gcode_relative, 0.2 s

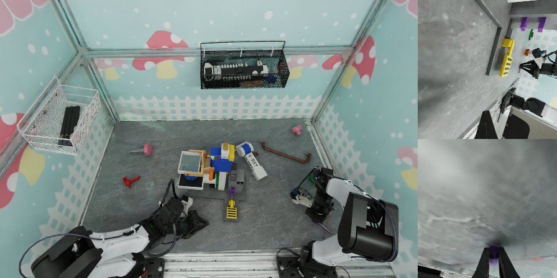R 171 -393 18, -15 -15 -98, 69 -72 0, 13. L 145 55 54, 22 -81 -55, 18 -52 83, 0. Camera -121 48 892, 63 -1 -77, -1 -100 0

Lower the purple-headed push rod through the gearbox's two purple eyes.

T1 G91 G1 X0.0 Y-0.1 Z14.3 A0.0 B0.0 C0.0 S0.0
